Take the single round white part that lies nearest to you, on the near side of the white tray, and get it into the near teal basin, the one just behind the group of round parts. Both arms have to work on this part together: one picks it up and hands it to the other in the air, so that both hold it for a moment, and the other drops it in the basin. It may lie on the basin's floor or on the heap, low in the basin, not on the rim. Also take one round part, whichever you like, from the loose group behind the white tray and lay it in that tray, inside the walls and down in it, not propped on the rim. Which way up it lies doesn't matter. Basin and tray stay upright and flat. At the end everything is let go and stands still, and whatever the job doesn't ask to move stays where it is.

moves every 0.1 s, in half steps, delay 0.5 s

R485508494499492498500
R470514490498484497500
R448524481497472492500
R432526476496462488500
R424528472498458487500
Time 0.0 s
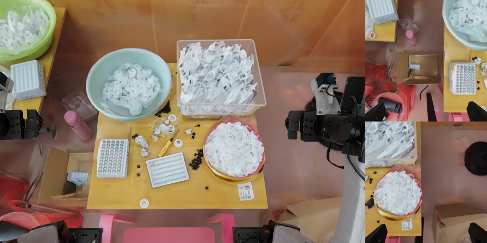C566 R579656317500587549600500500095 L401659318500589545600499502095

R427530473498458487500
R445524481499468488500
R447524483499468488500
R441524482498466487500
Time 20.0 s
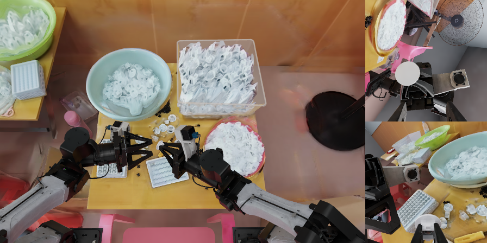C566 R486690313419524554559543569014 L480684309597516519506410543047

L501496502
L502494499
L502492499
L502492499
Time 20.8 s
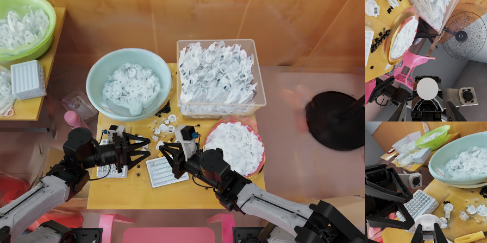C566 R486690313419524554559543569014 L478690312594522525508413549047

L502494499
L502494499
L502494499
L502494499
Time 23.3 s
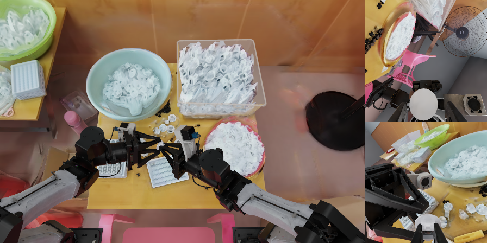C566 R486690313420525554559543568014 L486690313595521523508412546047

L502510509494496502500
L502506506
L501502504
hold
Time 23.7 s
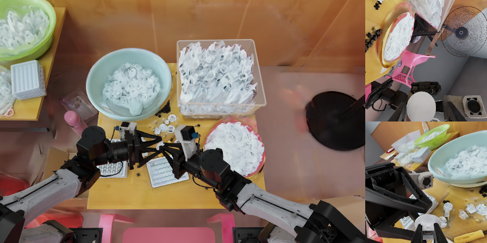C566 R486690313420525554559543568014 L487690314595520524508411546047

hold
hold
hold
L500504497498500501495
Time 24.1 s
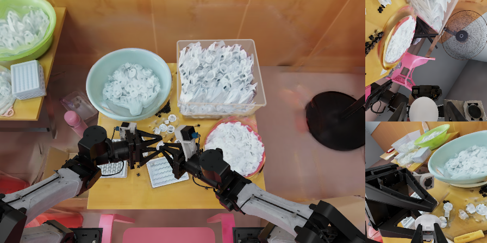C566 R486690313420525554559543568014 L487691315594521525507412548047

L504508495498500501495
L502508496
L502508496
L499506498500500500495
L500504497500500500495
L500502497500500500492
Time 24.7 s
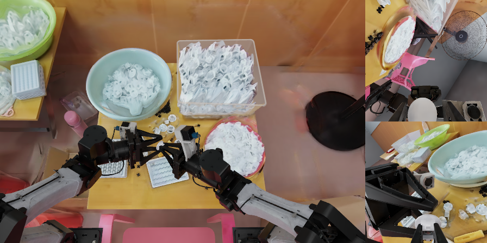C566 R486690313420525554559543568014 L487691315594522525507412548043

L500502497500500500492
L500502497502500499492
L499502498502500499492
L499500498502500499492
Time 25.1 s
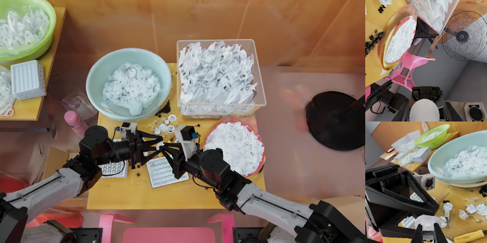C566 R486690313420525554559543568014 L487692315594522525508413548039

L499500498502500499492
L499500498500500500492
L499500498500500500495
L499500498500500500506
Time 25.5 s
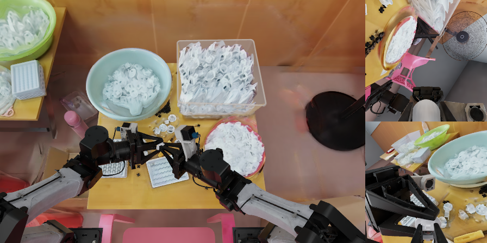C566 R486690313420525554559543568014 L487692315594522525508413548028

hold
hold
hold
hold
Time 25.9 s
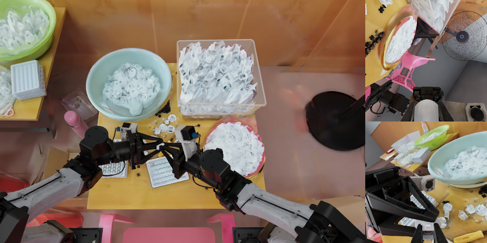C566 R486690313420525554559543568014 L487692315594522525507413548027

hold
hold
R500500503500500500523
R500500503500500500523
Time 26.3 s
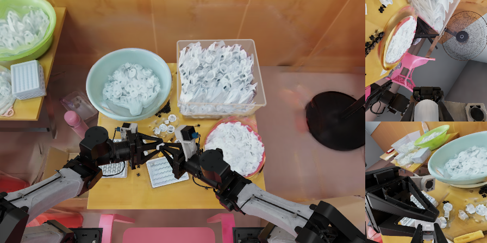C566 R486690313420525554559543568014 L487692314594522525507413548027

R500500503500500500515
hold
R514498495 L484490502502500503500
R528496487 L470480503505502506500
R542502486495498486500 L454474522512506516500
R554510492488496474500 L443474541518510524500
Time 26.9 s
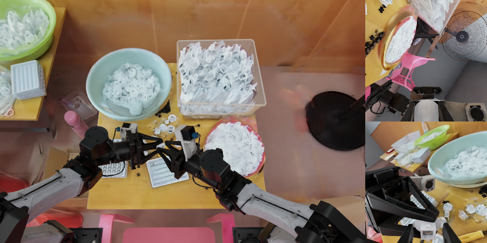C566 R486690313420525554559543568036 L487692314594522525507413548027

R542516499488496474500 L461484535514512522500
R528528507486494468500 L465496534515518526500
R520538513484490462500 L464510535514520532500
R519534518485492464500 L463508541513518530500
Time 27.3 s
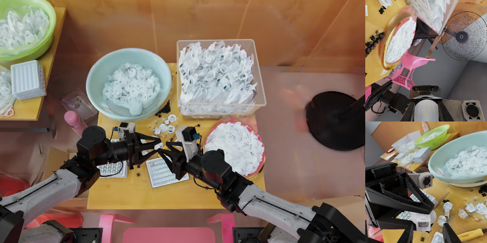C566 R489689311420525554559543568036 L483690315593523527509412546027

R517538522484492462500 L457512550514518532500
R516546521481490459500 L458518547514520535500
R513542518481490462500 L463518543511518532500
R515540519481490462500 L459516546514518532500
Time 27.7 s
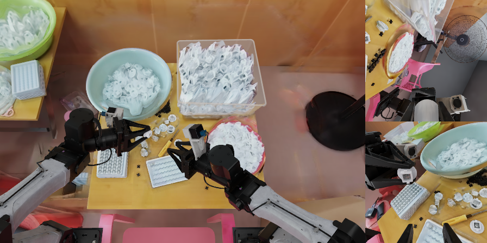C566 R495691313424539552564539566036 L477685324591531528521409535027

R516542518481490459500 L456516548515518534500
R518538517482492463500 L459516549513516530500
R519542515483492460500 L454520555515514534500
R522546516480492457500 L452526556515514534500
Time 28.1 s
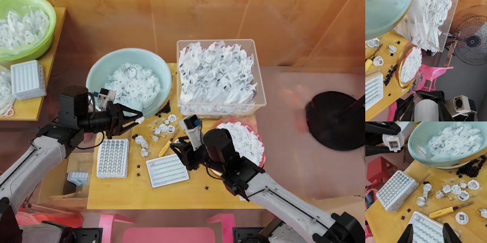C566 R497696319431555547570533564036 L470684336586542528536410524027

R519542515483494460500 L457524553514512532500
R519546515481494459500 L458534557515512534500
R521550511482494456500 L459540559517512535500
R520546510483494460500 L462540556514512532500
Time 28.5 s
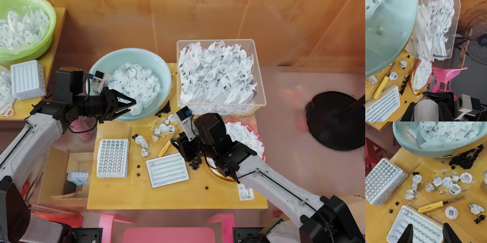C566 R497701322440570539572527564036 L464684345581551527550414512027

R519550505481494459500 L463552561515510534500
R518552501480494457500 L466560561517510535500
R516546501483494460500 L469556556514510532500
R514544495483494460500 L474560552516510531500
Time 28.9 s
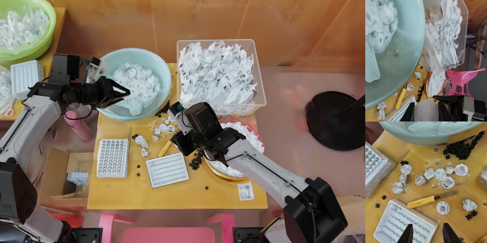C566 R497706327452582531574520564036 L459686356574560530563422500027

R514540485484494462500 L479554546515508529500
R510534487485494466500 L481550542514508525500
R513530488487494470500 L487542542514508522500
R516522488489496476500 L490528533511506514500
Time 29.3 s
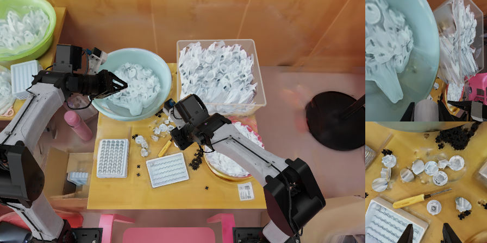C566 R498713330466591523577512563036 L455692365566568533574433490027

R516518488490496480500 L492524529508504511500
R513516488491496484500 L493522528506504508500
R509516488492496486500 L496524528506504508500
R509516488493494488500 L497526525503504508500
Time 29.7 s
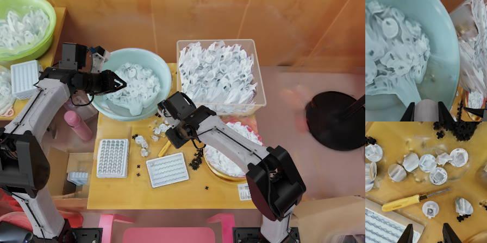C566 R497718331478596517577506564036 L452700370559573535581443484027

R507516490493494488500 L497526522502502506500
R506514491493494488500 L495524524504502505500
R504514492495496486500 L497522522504502505500
R504512489494496489500 L497518520
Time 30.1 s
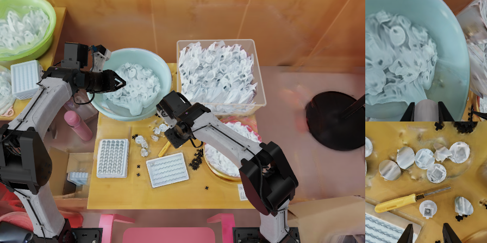C566 R498720331483597515577503564036 L451702373556574537583447481027

R508508487496496491500 L499516516
R509506488496496491500 L498512514
R510506490496496491500 L498510511
R510506490496496491500 L498510511
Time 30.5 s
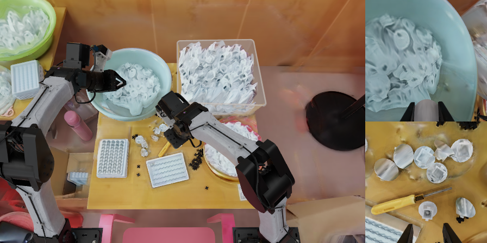C566 R498722331486598514577502564036 L451704375554575538584449479027

R507506490495498494500 L498512511
R505504494 L499512508
R502502496 L500510503
hold
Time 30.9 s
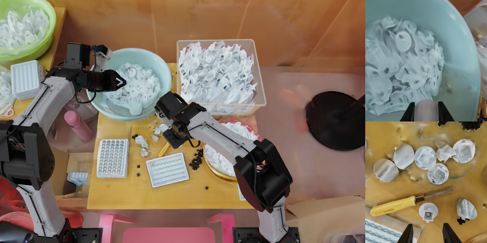C566 R498722331487598513576502565036 L450705376554575539584450479027

hold
hold
hold
hold
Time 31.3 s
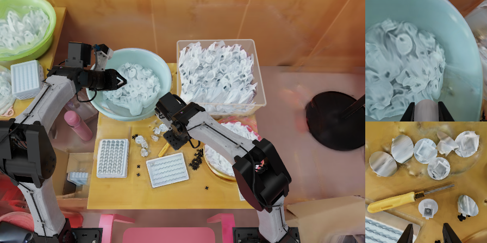C566 R499723329489599511576501565036 L450707377554575538584451478027

hold
R498512501 L502512499507504512504
R500526500 L501522502515508524500
R501538502 L502532503524510535500
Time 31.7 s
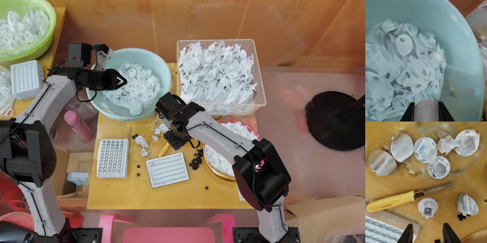C566 R499723329490599511576501565036 L450706377554575538584451478027

R502546499 L505540504529512538500
R505546496 L502536506534512542500
R505538496 L496520515540512543500
R505524496 L494504522540512540500
R505516496 L495492524541510534500
R506514495 L494482522535508526500
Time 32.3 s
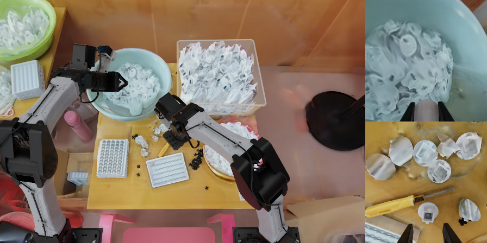C566 R498726330489599512576501565036 L451712377545579541589464471027

R508514494 L495480516530506520500
R507514492 L496468515524502512500
R507512492 L498466511519500505500
R508510494499500498494 L500464507515500504528
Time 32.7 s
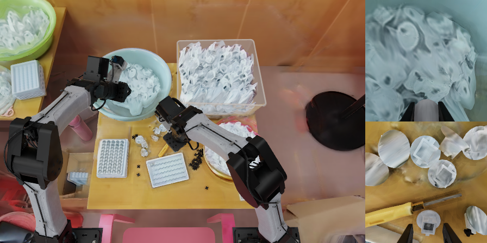C566 R498729330489599512576501565036 L452720377533582548591486461027

R503506498500500500494 L501464504513500500528
R502502499500500500488 L501466502510500500517
R500498503500500500488 L503466500509500498500
R500498503500500500488 L503468500509500498500
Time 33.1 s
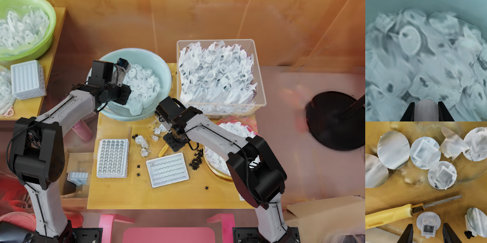C566 R498730330489599511576501565036 L451722379527580553591497458027

R500498503500500500489 L503478500506500498500
R500498503500500500491 L500480497
R500498503500500500492 L495478494
R500478503500500500495 L493460488
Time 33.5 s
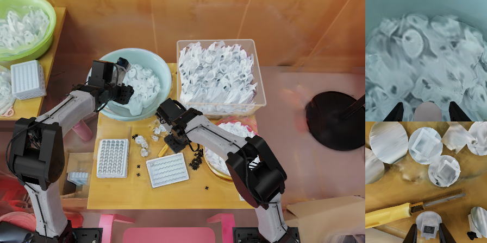C566 R499731329490599511576501566021 L450720379526579555591499458054

R498458501500500500495 L487442482
R498434501501500502504 L480428477
R498418501 L475420474
R498418491 L471420469
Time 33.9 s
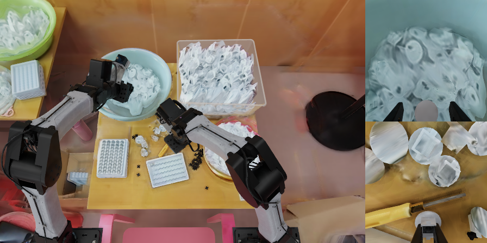C566 R499731329490599511575501566014 L451716380527577558591500458054

R497418482 L462426463
R486436455 L455436457
R476454433 L452442453493502500500
R470474417 L458456451492502499500
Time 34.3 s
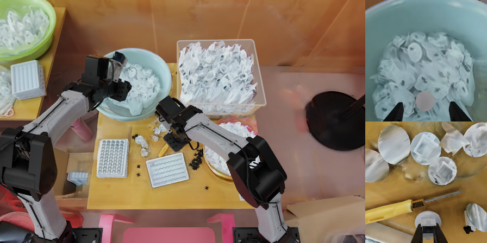C566 R499727329491599510575501566014 L450706376527576558591500458054

R477488417 L465474454490504497500
R482492440504508502500 L473492461490504497500
R486490458505510504500 L479506466488504497500
R486486468506510505500 L485512471486504498500
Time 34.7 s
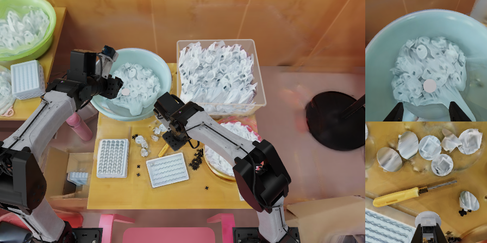C566 R496720325490599511574500567014 L444693372526575561591502459054

R487484472506508505500 L488510474488504497500
R489482476506506505500 L489508478490502497500
R492480483505506506500 L491506482492502496500
R495482486505506506500 L494508485492502496500
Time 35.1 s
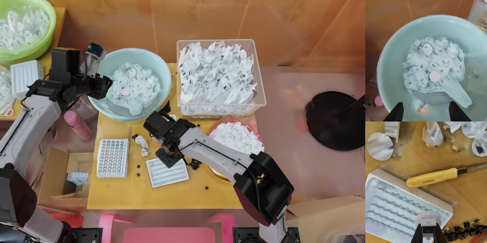C566 R493721313492599508573500568014 L439687367526575561591503459054

R495482486505506506500 L496512488492502496500
R492482483506506505500 L496514488492502496500
R493482480505504504500 L496514488492502496500
R492482483506504505500 L497512490492500496500
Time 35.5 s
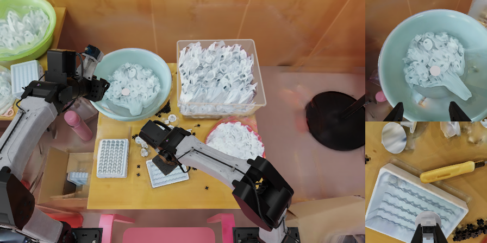C566 R491722308492599509573500568014 L437686365526576560591503458054

R497482490504504505500 L497508492493500498500
R499480496504506505500 L501506494
R500480500504506505500 L500504497
R500480500504504505500
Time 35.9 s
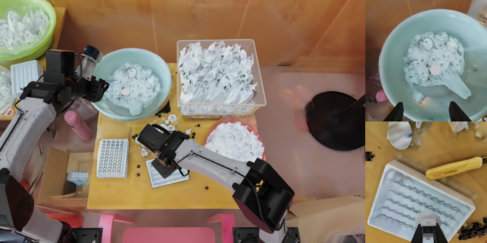C566 R490723306492599509574500567014 L437686364526576559591502458054

R500480500504504505500
R500480500504504505500
R500482500504504505500
R502488499
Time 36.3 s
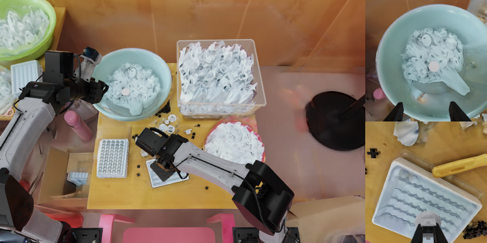C566 R490723305492599509574500567014 L437687363527577557590500457054

hold
R502504499
R499504498
R499502498
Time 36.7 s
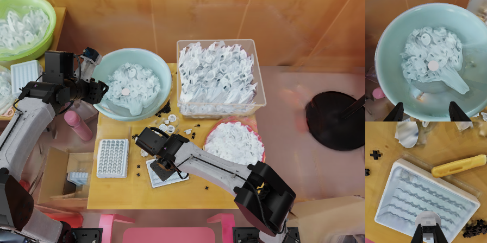C566 R490720305490599511575500566014 L437688363527578557590500457054

hold
hold
hold
hold
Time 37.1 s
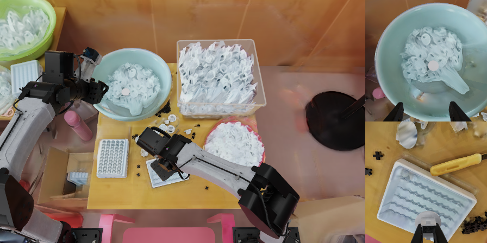C566 R490720305490599511576500565014 L437688363527578557590500457054

hold
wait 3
R500518500
R500532500
R500544500
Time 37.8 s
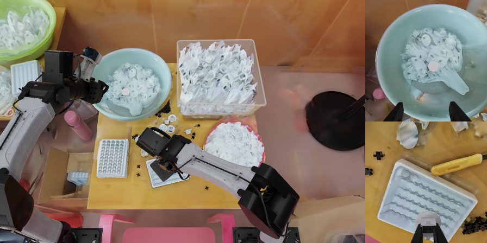C566 R490720305490599511576500566014 L437687363527577557590500457054

R497548502
R495544504
R495542504
R495532504
R497524502
R497520502
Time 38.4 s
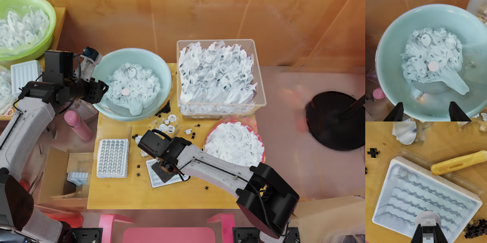C566 R490724304489599512576500566014 L437687363527577557590500457054

R500518500
R502518499498500497523
R503518498498500497523
R503516498498500497515
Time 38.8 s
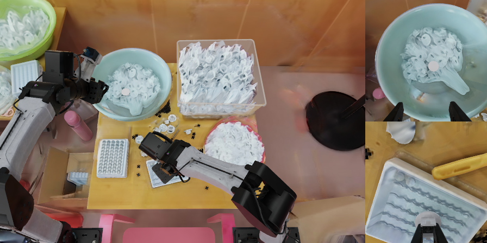C566 R490727305489599512576501566014 L437687363527578557590500457054

R502510499
R502456499
R503404498
R507364492
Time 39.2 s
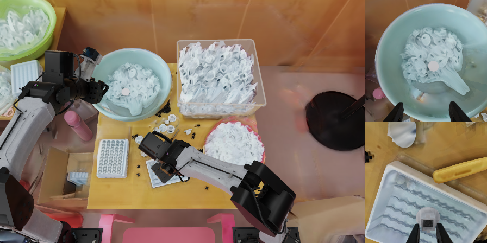C566 R490728305489599512576501566035 L437687363527578557590500457054

R507336490
R513372488
R516424485
R518470487
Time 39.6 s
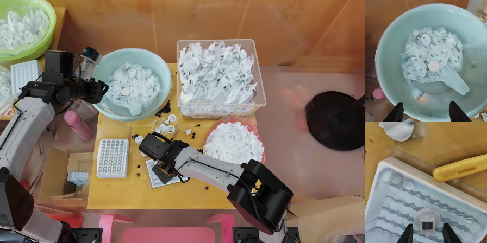C566 R491728304492599510576500566036 L437687363527578557590500457054

R513484490
R505482496
R502482499
R498482501
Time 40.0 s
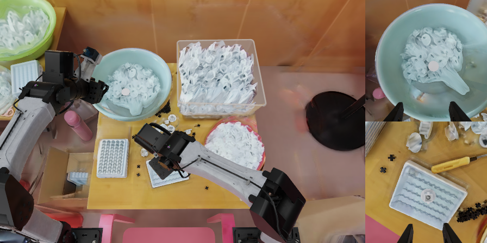C566 R490709304488598513575501566036 L437687363527578557590500457054

R497482502
R495484504
R497488502
R498490501
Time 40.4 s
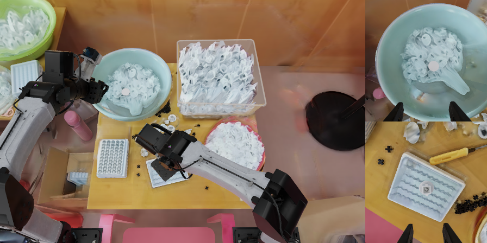C566 R492709303491599510575500566036 L437687363527578557590500457054

R500494500
hold
hold
hold
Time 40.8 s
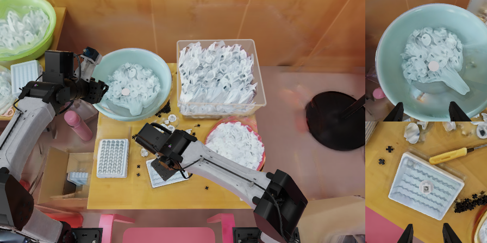C566 R492708303490599511576500565036 L437687363527578557590500457054

hold
hold
hold
hold
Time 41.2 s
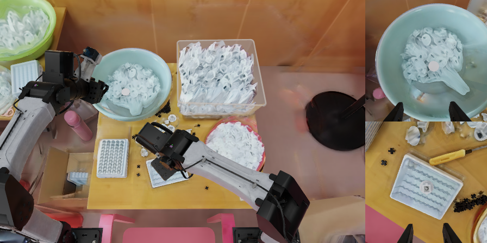C566 R492707303489599512576500565036 L437687363527577557590500457054

hold
hold
hold
hold
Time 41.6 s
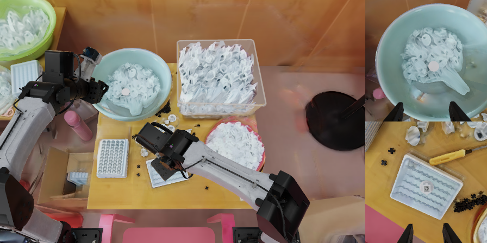C566 R492707303489599512576500565036 L437687363527577557590500457054

hold
hold
hold
hold
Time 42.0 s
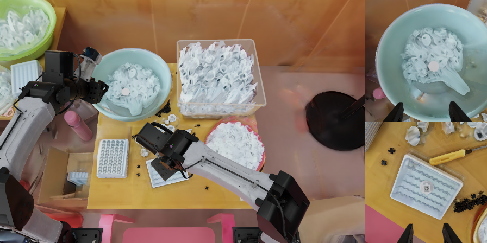C566 R492707303489599512576500565036 L437687363527577557590500457054

done
